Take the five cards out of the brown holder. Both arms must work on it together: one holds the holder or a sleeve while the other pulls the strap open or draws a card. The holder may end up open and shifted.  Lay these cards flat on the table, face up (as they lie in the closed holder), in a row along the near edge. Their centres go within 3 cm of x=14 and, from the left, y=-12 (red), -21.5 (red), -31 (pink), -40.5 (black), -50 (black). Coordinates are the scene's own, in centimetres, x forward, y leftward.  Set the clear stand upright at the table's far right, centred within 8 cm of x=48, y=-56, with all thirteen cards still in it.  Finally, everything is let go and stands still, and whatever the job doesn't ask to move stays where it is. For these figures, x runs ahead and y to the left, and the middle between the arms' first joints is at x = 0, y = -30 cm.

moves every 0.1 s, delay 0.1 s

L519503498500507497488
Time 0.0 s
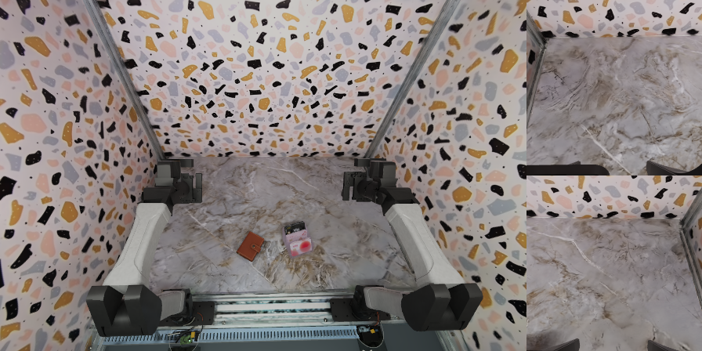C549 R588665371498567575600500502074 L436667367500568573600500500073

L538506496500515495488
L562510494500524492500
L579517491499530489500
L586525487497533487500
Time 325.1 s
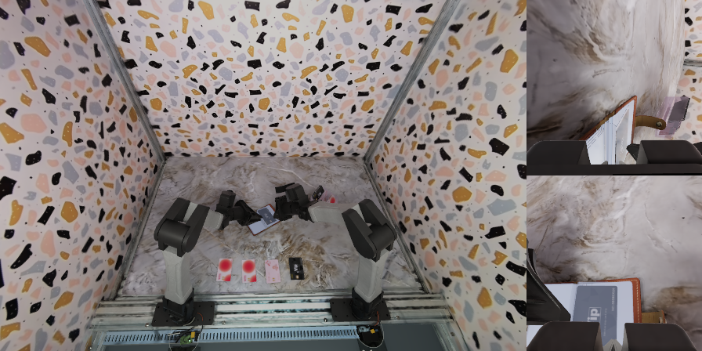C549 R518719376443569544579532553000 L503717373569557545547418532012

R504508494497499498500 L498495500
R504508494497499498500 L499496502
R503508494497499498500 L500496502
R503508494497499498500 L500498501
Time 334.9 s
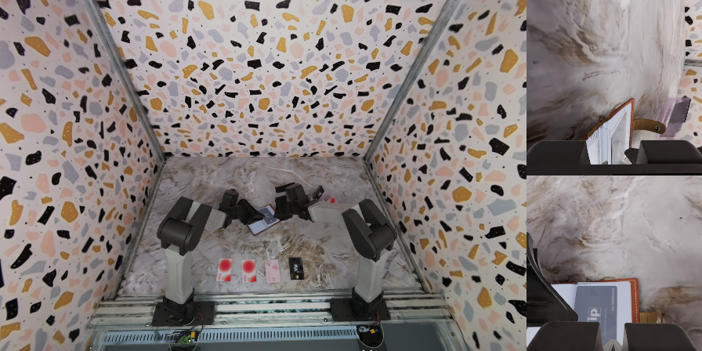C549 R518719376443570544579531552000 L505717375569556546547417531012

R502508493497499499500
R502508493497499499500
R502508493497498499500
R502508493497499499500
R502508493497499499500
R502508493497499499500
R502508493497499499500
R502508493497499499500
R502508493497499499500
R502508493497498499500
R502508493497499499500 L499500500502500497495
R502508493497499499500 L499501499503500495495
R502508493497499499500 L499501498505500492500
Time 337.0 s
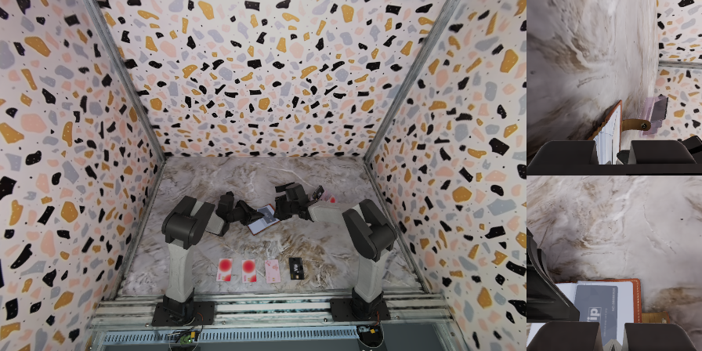C549 R518718377443569544579532552000 L505716376575540552533408522005

R504510493497499498500 L500503496
R504510493497499498500 L500503496
R504510493497499498500 L500503496
R504510493497499498500 L500503496
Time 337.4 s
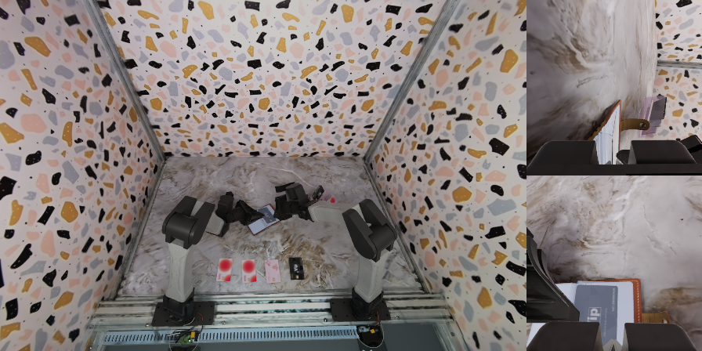C549 R518718377443569544579532552000 L505716376576539552533408522005

R504510493497499498500 L500503496
R504510493497499498500 L500503496
R504510493497499498500 L500503496
R503510493497499498500 L500503496
R504510493497499498500 L500503496
R504510493497499498500 L500503496
R504510493497499498500 L499503496
R504510493497499498500 L499504495500501499500
R503510493497499498500 L499504495
R504510493497499498500 L499504495
R504510493497499498500 L499504495
R504510493497499498500 L499504495
R503510493497499498500 L499504495
R504510493497499498500 L499504495
R504510493497499498500 L499504495
R504510493497499498500 L499504495
R504510493497499498500 L499504495
R504510493497499498500 L499504495
R504510493497499498500 L499504495
R504510493497499498500 L499504495
R504510493497499498500 L499504495
R504510493497499498500 L499504495
R504510493497499498500 L499504495
R504510493497499498500 L498505495
R504510493497499498500 L497506494
R504510493497499498500 L497507494
R504510493497499498500 L496508493
R504510493497499498500 L496508493
R504510493497499498500 L496508493
R504510493497499498500 L497508493
R504510493497499498500 L497508493
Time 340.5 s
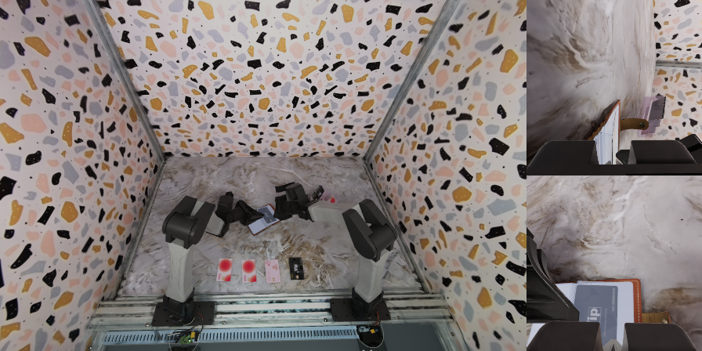C549 R518718377443569544579532552000 L505716376576538553532408521005

R504511493497499498500 L497508493
R504510493497499498500 L497508493
R504510493497499498500 L497508493
R504510493497499498500 L497508493
R504510493497499498500 L496508493
R504510493497499498500 L496508493
R504510493497499498500 L496508493
R504510493497499498500 L497508493
R504510493497499498500 L497508493
R504510493497499498500 L497509492
R504510493497499498500 L496510491498501500500
R504510493497499498500 L496510491
R504510493497499498500 L495511490
R504510493497499498500 L496511490
R504510493497499498500 L496511490
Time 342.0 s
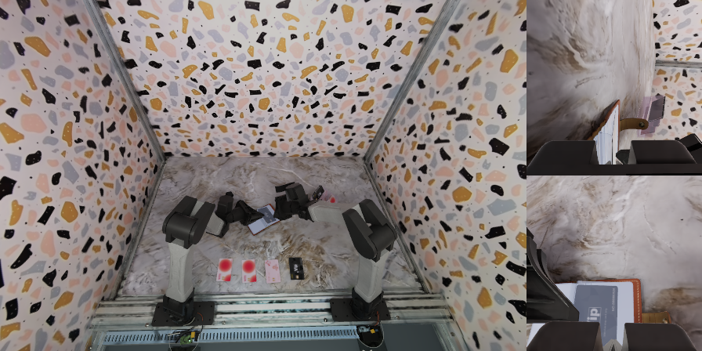C549 R517718377443569544579532552000 L505716376576538553532407520005

R504510493497499498500 L496511490
R504511493497499498500 L495511490497501500500
R504511493497499498500 L495511490497501500500
R504510493497499498500 L495511490497501500500
R504511493497499498500 L496511490497501500500
R504511493497499498500 L496511490497501500500
R504511493497499498500 L496511490497501500500
R504510493497499498500 L496511490497501500500
R504511493497499498500 L496511490497501500500
R504510493497499498500 L495511490497501500500
R504511493497499498500 L495511490497501500500
R504511493497499498500 L497509492497501501500
R504511493497499498500 L498507494497501502500
R504510493497499498500 L498505495496501503500
R504511493497499498500 L497503496496501503500
R504510493497499498500 L497503496496501503500
R504511493497499498500 L497503496496501503500
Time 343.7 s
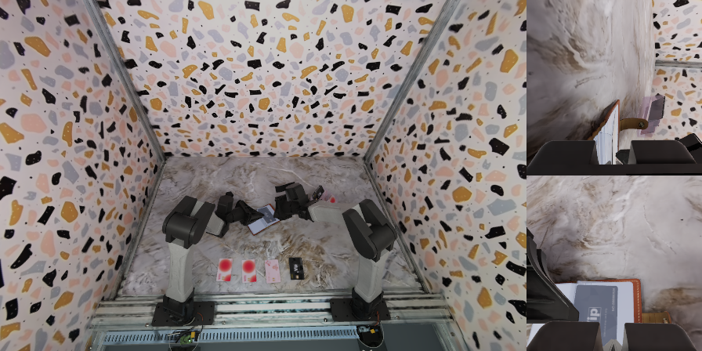C549 R517718377443569544579532552000 L505716376576538553532408521005

R504511493497499498500 L497503496497501503500
R504510493497498498500 L497503496497500503500
R504511493497498498500 L497503496497500502500
R504510493497499498500 L497503496497501502500
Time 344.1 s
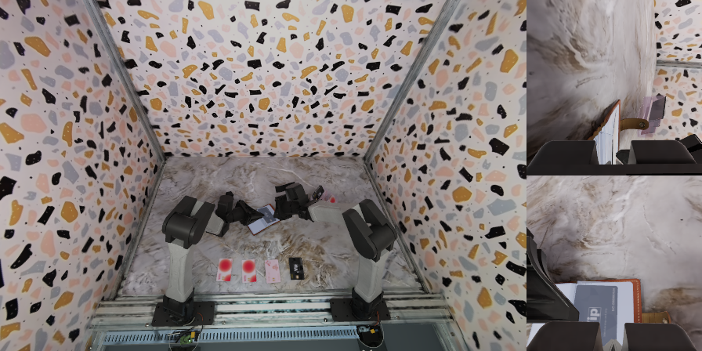C549 R518718377443569544579532552000 L505716376576539552532408521005

R503510493497499498500 L497503496497501502500
R504511493497499498500 L497503496497500502500
R504510493497499498500 L497503496
R504511493497498498500 L497503496
R504511493497498498500 L498503496
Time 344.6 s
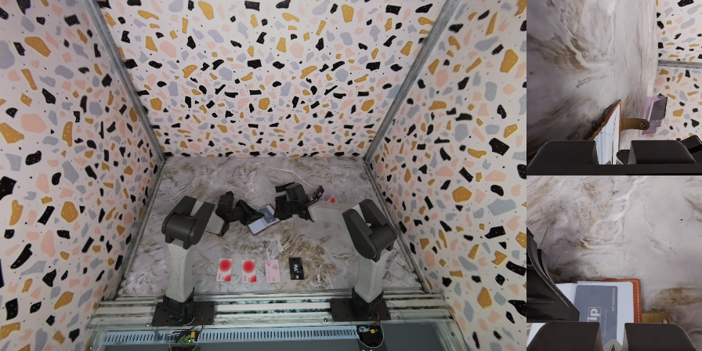C549 R518718377443569544579532552000 L505716376576540552533408522005

R503510493497499498500 L498503495
R504510493497499498500 L499503495
R504510493497499498500 L499502496
R504510493497498498500 L499502496
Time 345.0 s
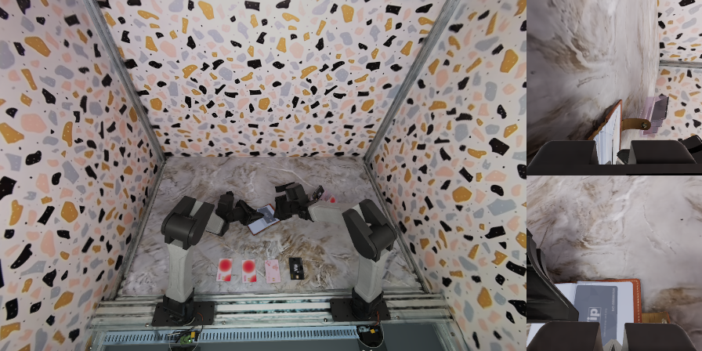C549 R518718377443569544579532552000 L505716376575541552534409523005

R504510493497498498500 L499502496
R504510493497499498500 L500502496
R504510493497499498500 L499502496
R504510493497499498500 L498502495
R504510493497499498500 L498502496
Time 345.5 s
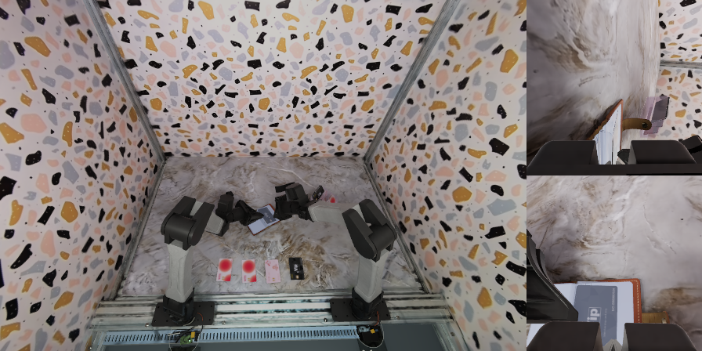C549 R517718377443569544579532552000 L505716376575541552534409523005

R504510493497499498500 L499502496
R504509493497499498500 L499502497
R504509493497499498500 L499502497
R504509493497499498500 L499502497
R504509493497499498500 L499502497
R504509493497499498500 L500502497
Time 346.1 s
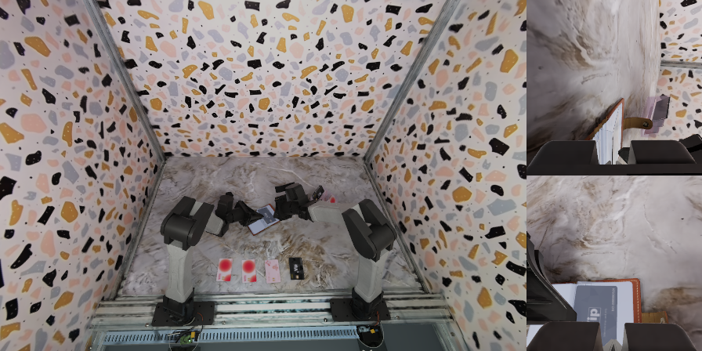C549 R517718376443569544579532552000 L505716375575542552534409523005

R504509493497499498500 L500502497
R504509493497499498500 L500502498
R504509493497499498500 L500502498
R504509493497499498500 L500502498
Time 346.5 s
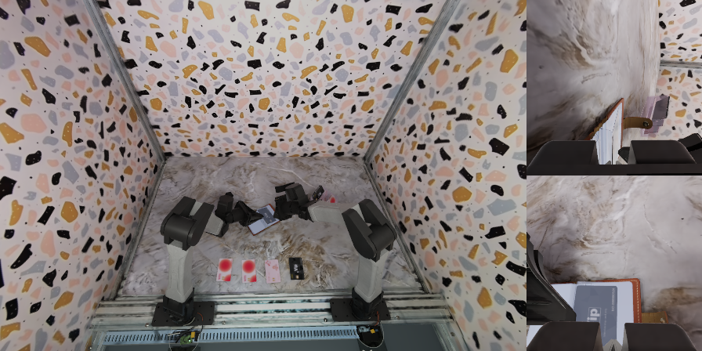C549 R517718376443569544579532552000 L505716375575541552534409523005

R504509493497499498500 L500502498
R504509493497499498500 L500502498
R504509493497499498500 L500502499
R504509493497499498500 L501502499
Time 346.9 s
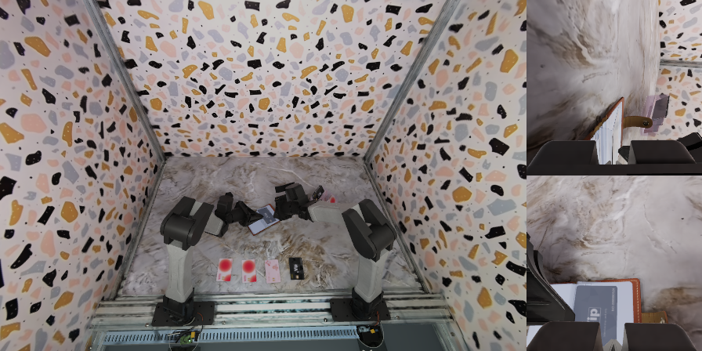C549 R517718376443570544579532552000 L504716375575541551534409523005

R504509493497499498500
R504509493497499498500
R504509493497499498500
R504509493497499498500
R504509493497499498500
R504509493497499498500
R504509493497499498500
R504509493497499498500 L501501501
R504509493497499498500 L502501501
R504509493497499498500 L502501502
R504509493497499498500 L501501502
R504509493497499498500 L501501503
R504509493497499498500 L501501503
R504509493497499498500 L501501503
R504509493497499498500 L501501503
R504509493497499498500 L501501503
R504509493497499498500 L501500503
R504509493497499498500 L501500503
R504509493497499498500 L501500503
